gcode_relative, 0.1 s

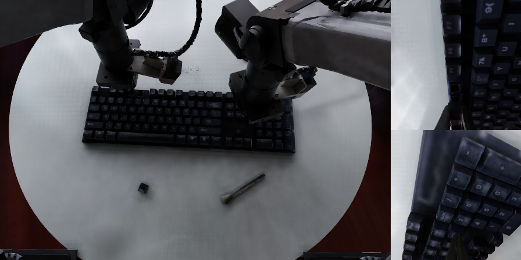R 301 -114 42, -1 0 -100, -95 -32 1, 0. L 361 134 47, -1 1 -100, -100 6 1, 15. Camera 59 -8 549, 38 0 -93, 1 -100 0

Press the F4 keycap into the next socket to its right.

T2 G91 G1 X-0.3 Y-1.0 Z-0.9 A0.0 B0.0 C0.0 S0.0
